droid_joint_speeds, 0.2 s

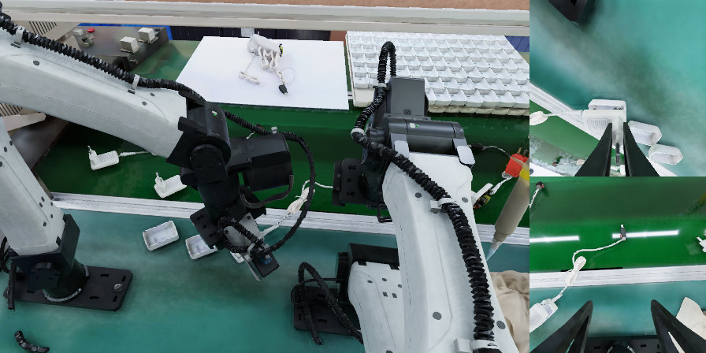R joints -3 31 34 -63 0 0, 155 -246 119, 50 -2 -87, -4 -100 0, 74. L joints -74 93 58 -50 -2 65, 86 -36 53, 6 -7 -100, -66 75 -9, 13. Camera -227 -126 554, 68 8 -73, 11 -99 -2

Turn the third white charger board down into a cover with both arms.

[0.00, 0.00, 0.00, 0.00, 0.00, 0.00, 0.21, 0.00, 0.03, -0.04, 0.07, 0.00, 0.00, 1.00]
